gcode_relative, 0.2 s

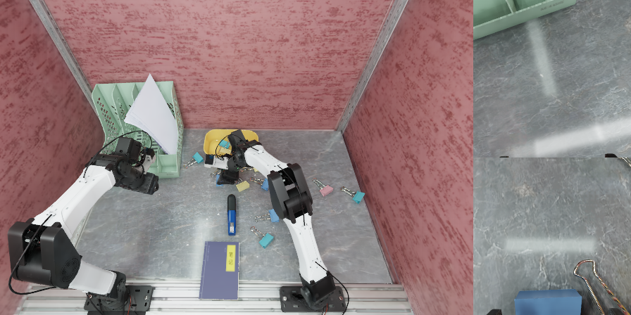R 441 7 48, 5 60 -80, 100 0 7, 68. L 328 251 146, 31 -8 -95, -23 -97 1, 60. Camera -117 -64 886, 61 0 -79, 0 -100 0

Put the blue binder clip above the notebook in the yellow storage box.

T1 G91 G1 X0.0 Y0.4 Z-1.2 A0.1 B0.0 C0.2 S68.4
T2 G91 G1 X0.0 Y0.0 Z0.0 A0.0 B0.0 C0.0 S59.8
